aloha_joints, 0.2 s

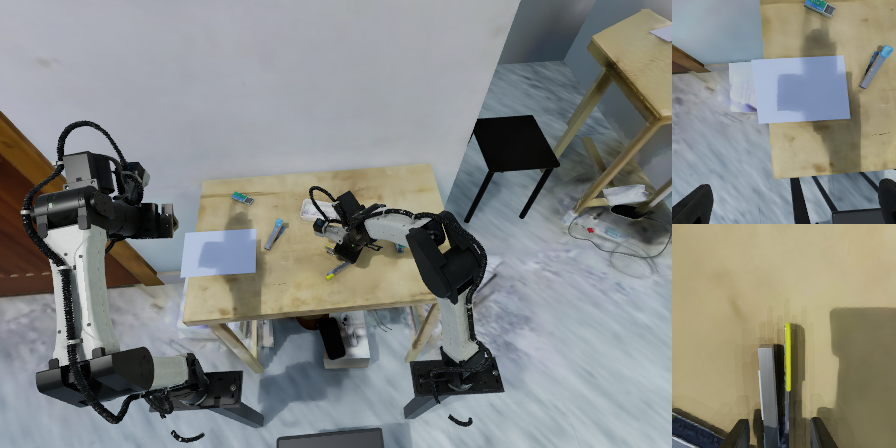R joints 32 116 75 -32 -9 -29, 348 -58 22, 16 29 -94, 88 -47 1, 34. L joints 12 77 98 -83 7 11, 276 348 318, 47 -2 -88, -2 -100 1, 94. Camera -166 -30 959, 55 -1 -84, -5 -100 -2
[0.207, 1.345, 1.706, -1.456, 0.115, 0.192, 1.00, 0.564, 2.026, 1.303, -0.554, -0.154, -0.498, 0.36]

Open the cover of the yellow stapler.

[0.207, 1.345, 1.706, -1.456, 0.115, 0.192, 1.00, 0.564, 2.034, 1.296, -0.548, -0.161, -0.493, 0.35]
